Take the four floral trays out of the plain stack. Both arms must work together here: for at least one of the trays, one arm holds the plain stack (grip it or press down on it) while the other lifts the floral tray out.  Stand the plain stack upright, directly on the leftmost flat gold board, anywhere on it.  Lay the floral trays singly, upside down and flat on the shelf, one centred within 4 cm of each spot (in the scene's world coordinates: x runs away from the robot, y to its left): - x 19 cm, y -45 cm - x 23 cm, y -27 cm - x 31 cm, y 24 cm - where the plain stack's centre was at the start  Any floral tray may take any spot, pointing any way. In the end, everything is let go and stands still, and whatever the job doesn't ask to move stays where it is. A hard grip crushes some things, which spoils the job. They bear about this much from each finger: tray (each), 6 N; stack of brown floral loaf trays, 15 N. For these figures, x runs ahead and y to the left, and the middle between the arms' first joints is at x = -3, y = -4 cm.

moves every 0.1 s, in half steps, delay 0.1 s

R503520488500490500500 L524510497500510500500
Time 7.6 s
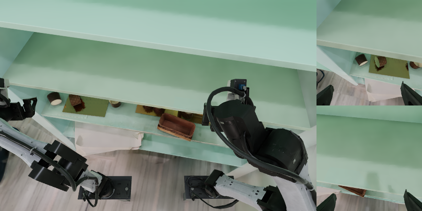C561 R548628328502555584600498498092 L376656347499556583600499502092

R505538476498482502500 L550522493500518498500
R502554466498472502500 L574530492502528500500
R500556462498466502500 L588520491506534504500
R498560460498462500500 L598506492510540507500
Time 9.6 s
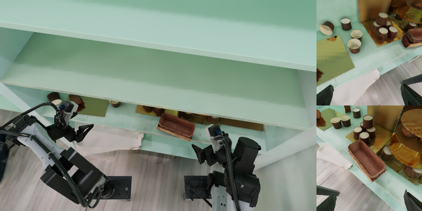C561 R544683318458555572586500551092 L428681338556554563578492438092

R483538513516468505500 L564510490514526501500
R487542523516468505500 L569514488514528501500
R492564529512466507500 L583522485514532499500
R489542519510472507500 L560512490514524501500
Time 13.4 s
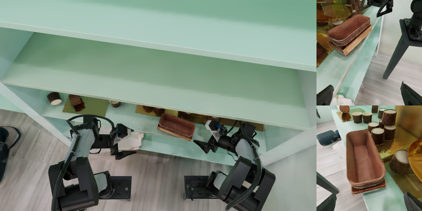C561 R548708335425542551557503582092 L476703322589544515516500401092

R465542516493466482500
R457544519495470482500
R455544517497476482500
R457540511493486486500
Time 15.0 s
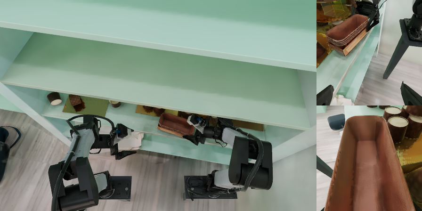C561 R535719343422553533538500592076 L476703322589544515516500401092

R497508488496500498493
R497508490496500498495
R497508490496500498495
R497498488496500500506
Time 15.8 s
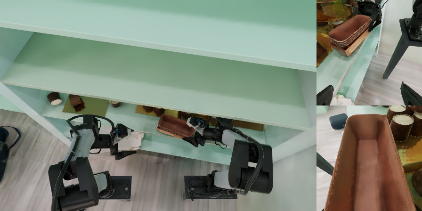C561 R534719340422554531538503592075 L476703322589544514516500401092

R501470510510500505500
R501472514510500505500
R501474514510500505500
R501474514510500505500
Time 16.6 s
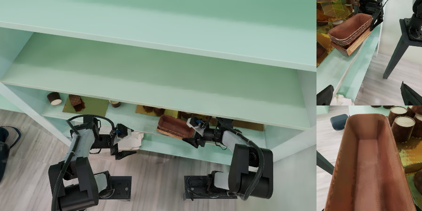C561 R534717339421553531538503592075 L476703322589544514516500401092

R501484512506500504500
R503488510
R504492508
R502496506
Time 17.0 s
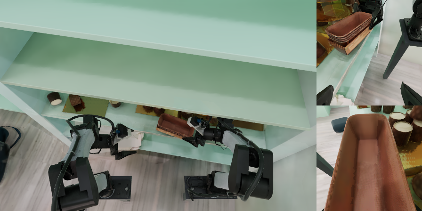C561 R533716339420551531538502593075 L476703322589544514516500401092

R502500504
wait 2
R485500489500494498500
R470498476500488498500
R451498457500480500500
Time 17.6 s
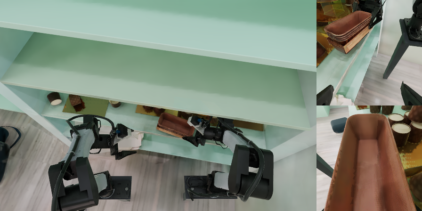C561 R533714340420550532537501593075 L476703322589544514516500401092

R438502440496476500500
R448512441490480501500
R454516441488482501500
R461518444488484499500
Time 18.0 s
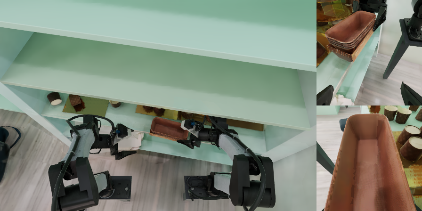C561 R525712335416549524525497597075 L476703322589544514516500401092

R462518442488484499500
R469518450490488499500
R477522457488492499500
R482522461488494497500
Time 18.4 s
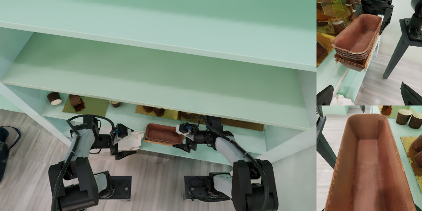C561 R519711329414549516517498598075 L476703322589544514516500401092

R484522465490494497500
R486520467492494496500
R488522467490494497500
R488522467490494495500
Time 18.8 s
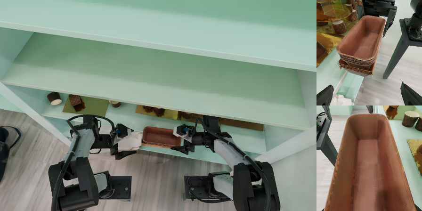C561 R517711327413548512513498599075 L476703322589544514516500401092

R488524467492494494500
R492524470492496494500
R499526476492500494500
R501524480492500494500
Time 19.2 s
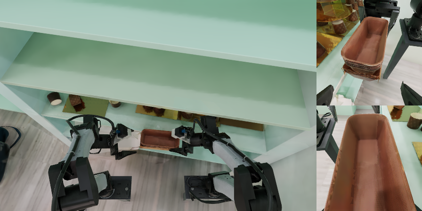C561 R515711325413548510510499599075 L476703322589544514516500401092

R501524480492500494500
R501524480492500494500
R501524480492500494500
R501520486494500494500
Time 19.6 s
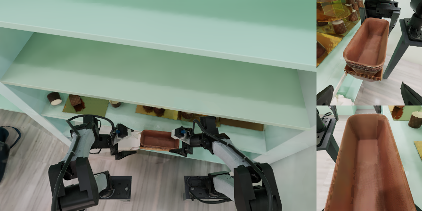C561 R515712324413549509510500599075 L476703322589544514516500401092

R502512494
R502506498
R500504498
R500504496
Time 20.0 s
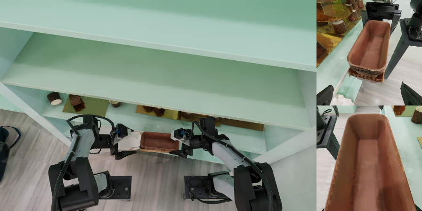C561 R515714323414551508510501599075 L476703322589544514516500401092

R500502496
hold
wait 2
L510508503500510502500
L522516507500518504500
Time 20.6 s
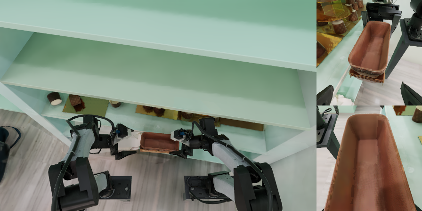C561 R515714322414551508510502599075 L477703322589544514516500401092

L537526514498528504500
L543532517496532506500
L531522514494520504500
L529522508494512506500
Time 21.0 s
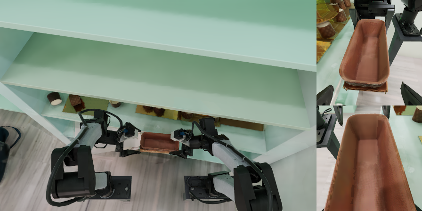C561 R515714322414551508510502599075 L483707323589546500499501400092

L529522508496508506500
L528522504492506504500
L524524499488502505500
L520524497488498505500
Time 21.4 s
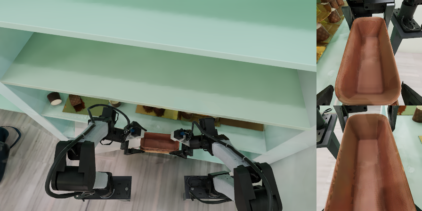C561 R515714322414551508510502599075 L488710325588548495492505400092

L515526491486498505500
L513526485484496505500
L509524487484496503500
L507524486484496503500
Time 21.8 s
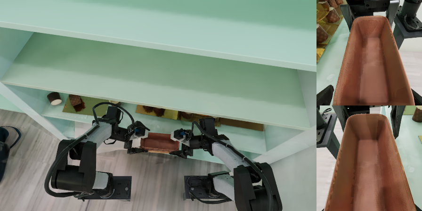C561 R515714322414551508510502599075 L491711326587549494491505401092

L507524488488496503500
L509526487488498505500
L505522486486498505495
L501518488488498503495
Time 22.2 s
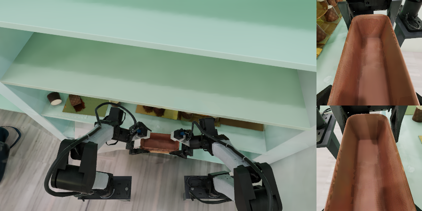C561 R515714322414551508510502599075 L493713326587549494491504400091

L497516488488498503492
L497516490490498503492
L498514492492498502492
L498514494492498502492
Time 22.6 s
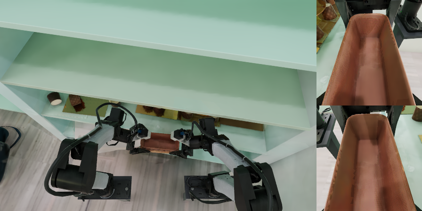C561 R515714322415551508511502599075 L493713325587550493491502400082

L498510496494498502492
L498508498496498500492
L498504500498498500492
L498504498498498500495
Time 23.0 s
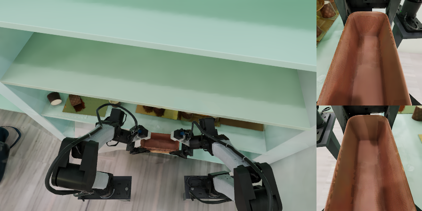C561 R515714322415552508511502599075 L493715324586550493492499400074

R498496500 L498504498498498502495
R498496500 L498504498498500502506
R498496500
R498496500
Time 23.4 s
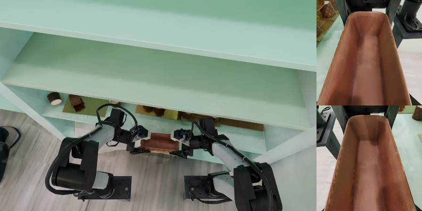C561 R515714322415552508511502599075 L493715324587549493492499400074

R498496500
R498496500
R498496500
R498496500
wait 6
R500498502500500502518
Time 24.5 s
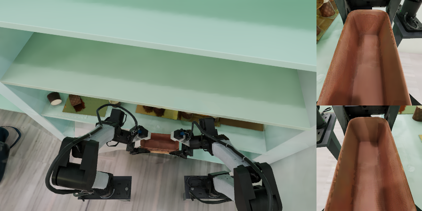C561 R515714322415551508511503599075 L493715324586550492492498400074

R500500502500500500518
R502506504502502496511 L502494502
R509514510501506490500 L508486502502500492500
R511516509501506488500 L508484502501500490500
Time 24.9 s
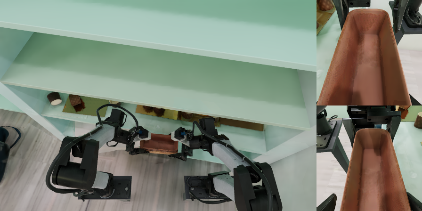C561 R514712321411546505508503600091 L492717324584554492492498400074

R511516509499506488500 L508484500501500490500
R524508505500512492500 L506486500502500492500
R536498500500516496500 L506488500502500494500
R556480493504522502500 L504492500
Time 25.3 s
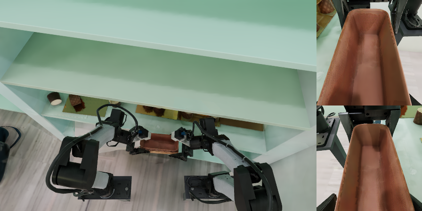C561 R515713321413549507511504599091 L493716324585551492492498400074

R567472484506524508500 L502494500
R561466480507524512500
R549462481507520516500
R525462482499520516500
